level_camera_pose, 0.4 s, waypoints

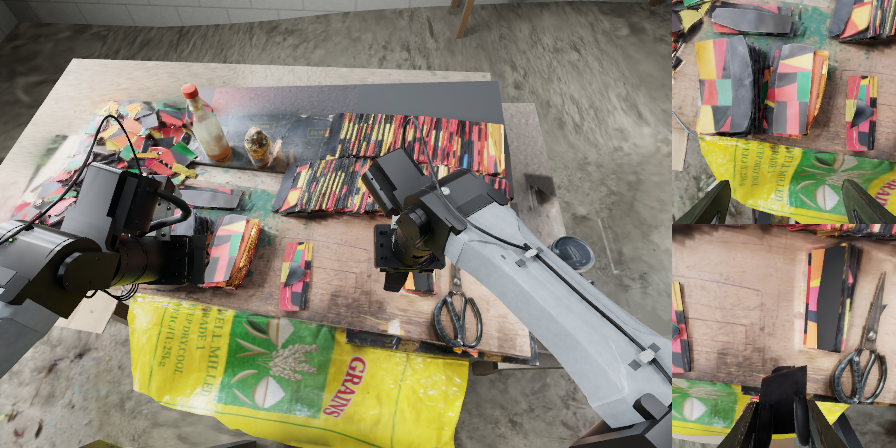R 107 540 241, 0 98 21, 100 0 -2, 34. L -245 498 222, 1 91 42, 100 -1 -1, 80. Camera 700, 0 87 50, 100 0 0
R527635310500598521600500498034 L439625306501591542600499499080

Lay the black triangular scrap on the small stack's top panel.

R507639300502598521600499493030 L429617304502590544600501495080
